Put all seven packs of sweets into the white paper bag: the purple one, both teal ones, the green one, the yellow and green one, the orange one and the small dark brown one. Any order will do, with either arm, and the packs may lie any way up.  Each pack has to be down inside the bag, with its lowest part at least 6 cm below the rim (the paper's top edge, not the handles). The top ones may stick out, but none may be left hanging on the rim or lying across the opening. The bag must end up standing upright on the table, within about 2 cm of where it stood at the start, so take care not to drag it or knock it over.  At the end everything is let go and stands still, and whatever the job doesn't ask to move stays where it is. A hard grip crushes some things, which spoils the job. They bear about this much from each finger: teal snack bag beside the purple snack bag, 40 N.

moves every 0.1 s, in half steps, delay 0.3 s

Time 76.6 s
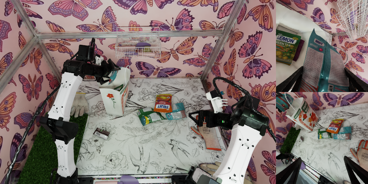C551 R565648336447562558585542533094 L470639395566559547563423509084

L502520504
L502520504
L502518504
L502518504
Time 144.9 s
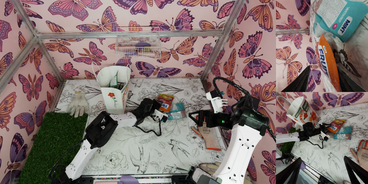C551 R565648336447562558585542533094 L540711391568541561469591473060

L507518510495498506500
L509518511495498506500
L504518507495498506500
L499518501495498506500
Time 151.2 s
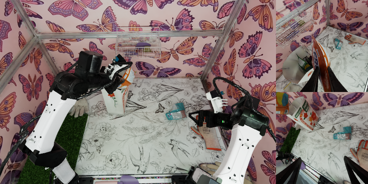C551 R565648336447562558585542533094 L478613364559552561568509427021

L455488546473484459500
L461488551477486460500
L469502551480488465500
L485504551486492471500
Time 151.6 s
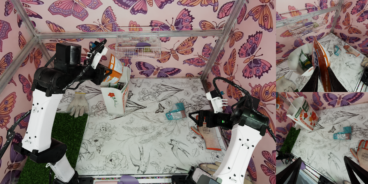C551 R565648336447562558585542533094 L467611372559549564578485439021

L493504548489496476500
L497502538494498480500
L500500530497500486500
L503496517501502490500
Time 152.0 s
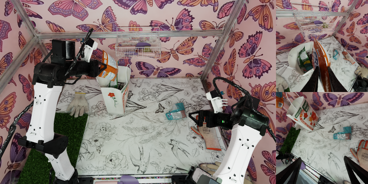C551 R565648336447562558585542533094 L463614380559549564580470449020

L506494511503504491500
L505496513503504494500
L503500514501504496500
L503504514
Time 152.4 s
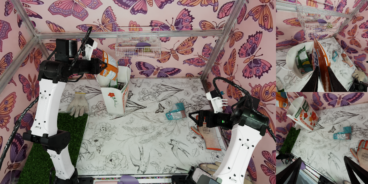C551 R565648336447562558585542533094 L462617384559550564581465453020

L502498510503504497500
L500492506504502496500
L500490506506504497500
L500490506506504497500
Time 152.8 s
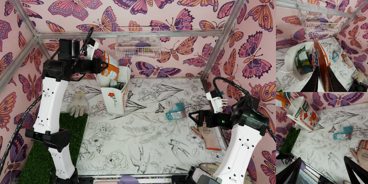C551 R565648336447562558585542533094 L463620387559552562581463455020

L500490503506504497500
L500486500506504497500
L500482497508504497500
L500482497508504497500
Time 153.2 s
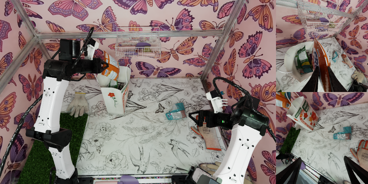C551 R565648336447562558585542533094 L463621388559552562581462456020

L500484497507504498500
L500484492507504498500
L501484490506504500500
L501486490506504500500
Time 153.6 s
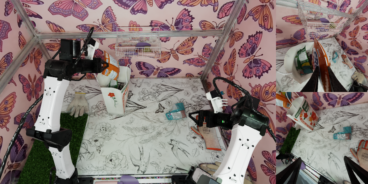C551 R565648336447562558585542533094 L463621389559551563581461455020

L500486489
L498486490
L498490493
L499496499
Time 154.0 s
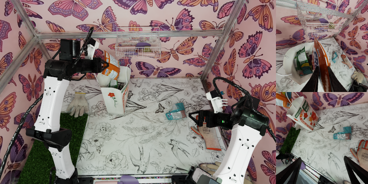C551 R565648336447562558585542533094 L463620389560550562580461454020

hold
hold
hold
hold
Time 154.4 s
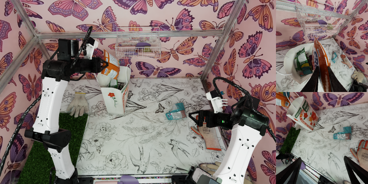C551 R565648336447562558585542533094 L463619388561549563579462452020

L500504503
L500508503
L500510503
L500512503
L500512503
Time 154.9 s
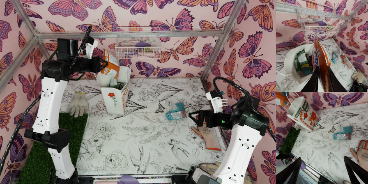C551 R565648336447562558585542533094 L463617388561548563579463452020

L500512503
L500512503
L500512503
L505536513490498505500
L509560522486496509500
L515584533482494513500
L516596542479492516500
L515578536485492513500
L515574536486492515500
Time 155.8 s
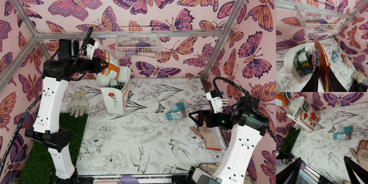C551 R565648336447562558585542533094 L463625390558554561581462456020

L514574532486492515500
L512556528491492513500
L514562526488492513500
L513564521486492515500
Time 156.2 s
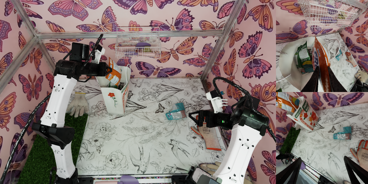C551 R565648336447562558585542533094 L465636394554562557584463460020

L510546512489494512500
L512544508490494510500
L509538505492494509500
L510536504492494509500
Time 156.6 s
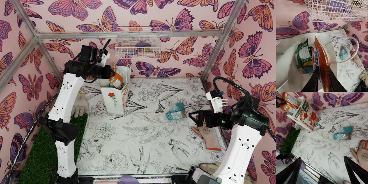C551 R565648336447562558585542533094 L468648398549570552587466464020

L510538504490496507500
L509542505489496506500
L507540504489496506500
L507532501492496506500
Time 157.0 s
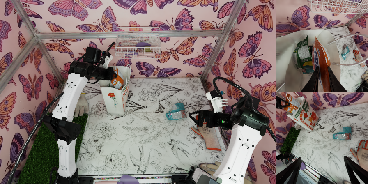C551 R565648336447562558585542533094 L469651399547572551588468465020

L507528498492496506500
L507528498492496506500
L508532500492496506500
L506532500490496505504
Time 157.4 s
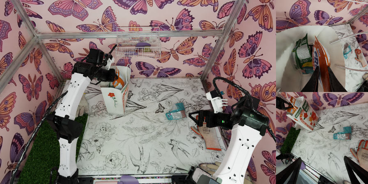C551 R565648336447562558585542533094 L470655400546574549588468466020

L504526498492496506500
L501522499493494504500
L501518499493494504500
L500514497493494504500
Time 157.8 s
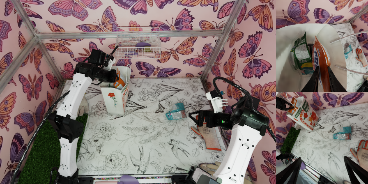C551 R565648336447562558585542533094 L471657400545575547588468466019

L500514497496496504500
L498512496496496504500
L497508497496496504500
L497506497
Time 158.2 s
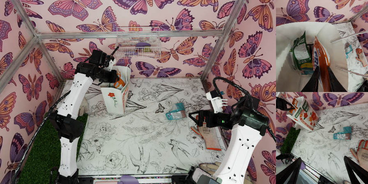C551 R565648336447562558585542533094 L471659400545576547589468467019

L497504497
hold
hold
hold
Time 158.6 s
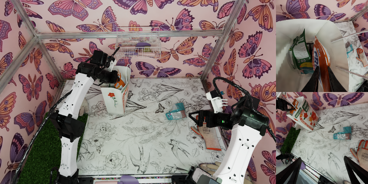C551 R565648336447562558585542533094 L471660399543578546589469468019

hold
hold
hold
L500498503501500499522
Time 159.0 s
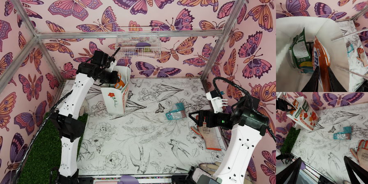C551 R565648336447562558585542533094 L471660399543578545590469469019

L500498503501500499522
L501498501501500499514
hold
hold
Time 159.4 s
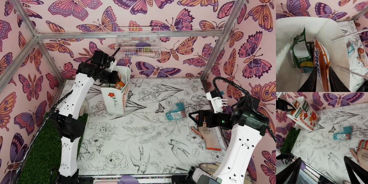C551 R565648336447562558585542533094 L471660399543578546590469469040

hold
L494480486501498496500
L486460476503496494500
L484426455505494488500
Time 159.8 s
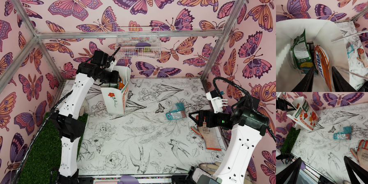C551 R565648336447562558585542533094 L471659400543577547590469469040

L484388438511490483500
L501380408510488477500
L517388388507486471500
L536430391502486472500
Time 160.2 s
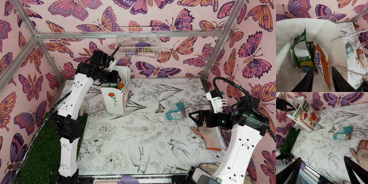C551 R565648336447562558585542533094 L470654397544576549590467471040

L550458408500486473500
L543484436499486477500
L541504450499484477500
L544512453502482477500
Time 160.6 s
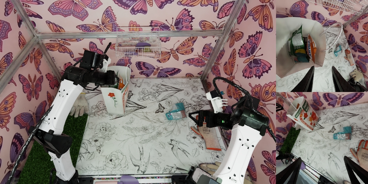C551 R565648336447562558585542533094 L476641377551568552586455475040

L539506458503482479500
L547502462506484476500
L547504470506482473500
L550520467503482473500
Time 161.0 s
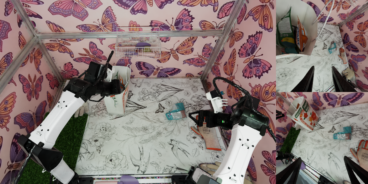C551 R565648336447562558585542533094 L483647367553567552583448481040

L556526473502482474500
L559528481502482474500
L558526488500482473500
L538510497503484479500
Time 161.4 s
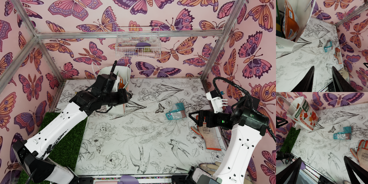C551 R565648336447562558585542533094 L491653360556563553579441487040

L540512501501486479500
L547518503501486479500
L557540498496486480500
L547538500497490486500
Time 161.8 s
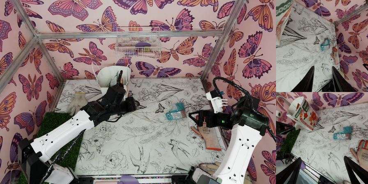C551 R565648336447562558585542533094 L500659356559559555574433493040

L548548507494488486500
L550548511492486485500
L558560511491486483500
L544550508492490488500
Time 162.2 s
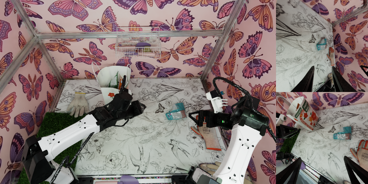C551 R565648336447562558585542533094 L508666355562556555569427498040

L544552511491490486500
L547548517492488485500
L559558516492488482500
L544552511492490488500
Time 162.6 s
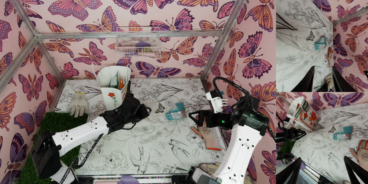C551 R565648336447562558585542533094 L515673354563556554565424504040

L544552511494492486500
L546550518494490483500
L555562523492488482500
L543554515492490488500
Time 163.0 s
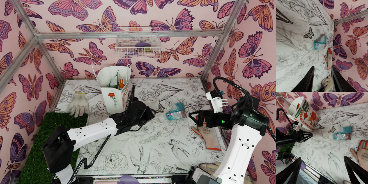C551 R565648336447562558585542533094 L524682356564554554559420511040

L544548517495490485500
L548534522496490480500
L556544530498488476500
L545534525498490482500
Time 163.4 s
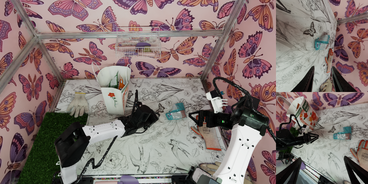C551 R565648336447562558585542533094 L530694358565554553554418518040

L543530524498490482500
L542516525501492479500
L544514530502492477500
L536522526501492482500
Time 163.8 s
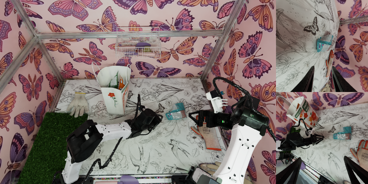C551 R565648336447562558585542533094 L536703360566553554548415524040

L528514517501494487500
L525506515501494487500
L523500516502494489500
L522502515502494489500
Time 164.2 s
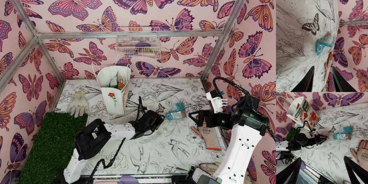C551 R565648336447562558585542533094 L540709363568549555542413526040

L519510515503496491500
L516512512501496493500
L516512512501496493500
L516508512501496493500
